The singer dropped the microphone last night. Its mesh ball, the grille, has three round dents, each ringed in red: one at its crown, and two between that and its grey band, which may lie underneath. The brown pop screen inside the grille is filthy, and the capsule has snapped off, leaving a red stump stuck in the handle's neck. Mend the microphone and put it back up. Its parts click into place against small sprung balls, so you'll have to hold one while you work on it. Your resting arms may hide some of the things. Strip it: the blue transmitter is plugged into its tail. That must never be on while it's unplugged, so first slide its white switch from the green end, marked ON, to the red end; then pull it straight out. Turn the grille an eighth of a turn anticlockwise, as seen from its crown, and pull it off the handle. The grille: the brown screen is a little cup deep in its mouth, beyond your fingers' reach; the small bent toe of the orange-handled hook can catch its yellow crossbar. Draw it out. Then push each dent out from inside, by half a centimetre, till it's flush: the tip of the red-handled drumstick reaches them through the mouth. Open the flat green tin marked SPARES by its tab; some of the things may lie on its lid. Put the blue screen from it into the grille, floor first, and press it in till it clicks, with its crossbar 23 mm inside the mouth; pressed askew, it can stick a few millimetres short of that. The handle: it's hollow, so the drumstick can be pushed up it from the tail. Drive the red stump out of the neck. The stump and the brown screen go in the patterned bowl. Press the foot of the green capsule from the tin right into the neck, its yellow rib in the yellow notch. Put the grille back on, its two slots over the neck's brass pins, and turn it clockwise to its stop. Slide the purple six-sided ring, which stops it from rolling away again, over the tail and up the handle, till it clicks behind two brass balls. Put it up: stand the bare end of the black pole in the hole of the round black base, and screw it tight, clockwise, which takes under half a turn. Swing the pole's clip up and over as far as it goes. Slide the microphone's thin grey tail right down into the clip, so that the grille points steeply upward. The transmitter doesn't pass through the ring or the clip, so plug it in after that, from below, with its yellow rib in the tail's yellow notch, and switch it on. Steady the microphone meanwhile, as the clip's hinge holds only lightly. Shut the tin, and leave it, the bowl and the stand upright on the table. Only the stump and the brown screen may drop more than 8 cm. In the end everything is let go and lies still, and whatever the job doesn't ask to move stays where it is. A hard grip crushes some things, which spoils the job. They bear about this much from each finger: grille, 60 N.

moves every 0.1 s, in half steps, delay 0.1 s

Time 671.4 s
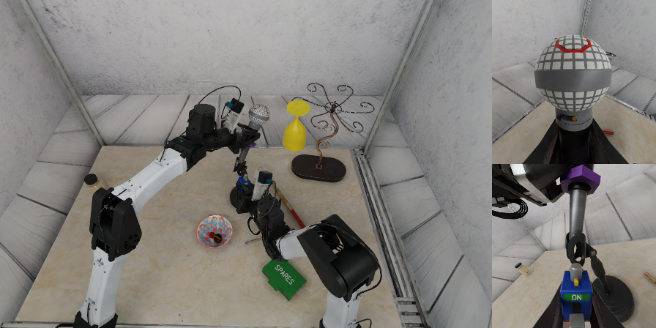C549 R496682389456506590583541538030 L509650414585525546551484416031

L509464498512502493490
L507476498509502496490
L504484499507500498490
L502488501
L502496501
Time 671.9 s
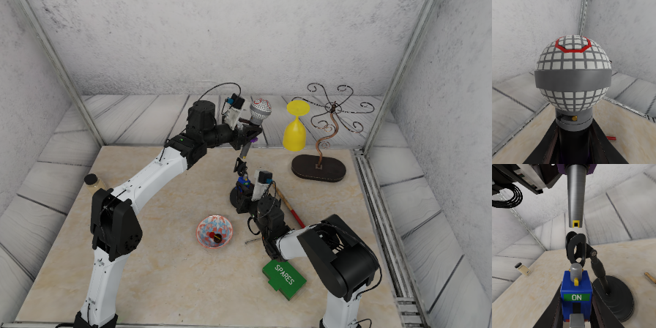C549 R496682389456506590583541538030 L510645414586520547550488414031

hold
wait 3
L494502500499500498490
L487502502499498496490
L485504502498498493490
L484508497495498494490
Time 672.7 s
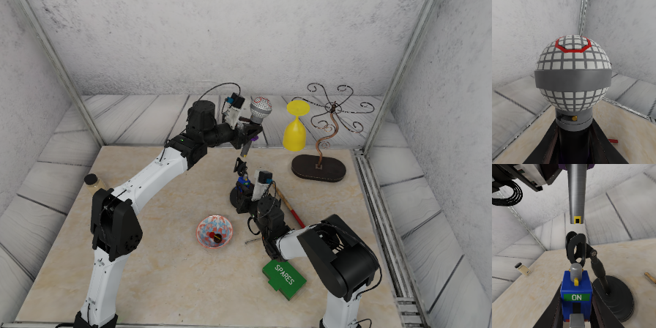C549 R496682389456506590583541538030 L510645415586518548550489414031

L481498494494496492490
L477484493496496491490
L476476491499496489490
L474466488501496490490
L472464488502496492490
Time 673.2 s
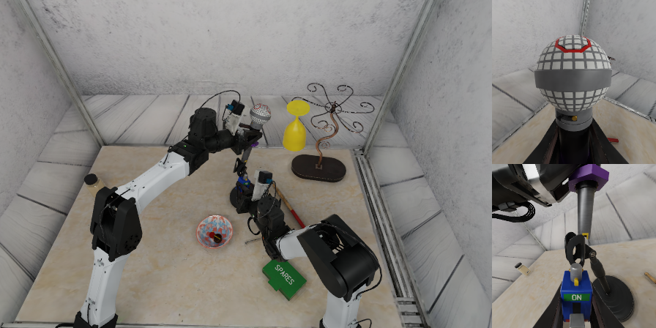C549 R496682389456506590583541538030 L510651415586518548551486415031

L475470486500498494490
L474474488
L476478489
L476482489
L476486489
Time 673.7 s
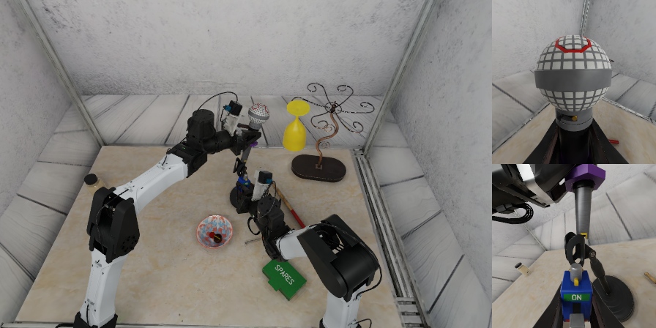C549 R496682389456506590583541538030 L509650414586515549551486415031

L478486489
L478486489
L478488489
L478488489
L478488489
